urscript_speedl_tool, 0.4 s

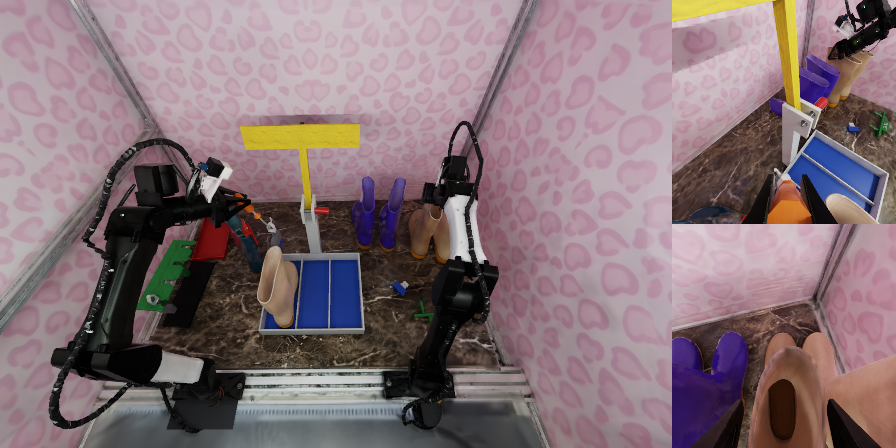R 331 636 631, 16 73 67, 97 1 -24, 66. L -244 469 462, 73 39 56, 61 -2 -79, 20. Camera 889, -2 78 63, 100 2 0

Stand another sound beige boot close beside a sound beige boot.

speedl(in_tool([-0.010, 0.000, -0.068, -0.01, -0.11, 0.01]), a=5) # right
rq_move(70) # right
speedl(in_tool([0.000, 0.000, 0.000, 0.00, 0.00, 0.00]), a=5) # left
rq_move(255) # left
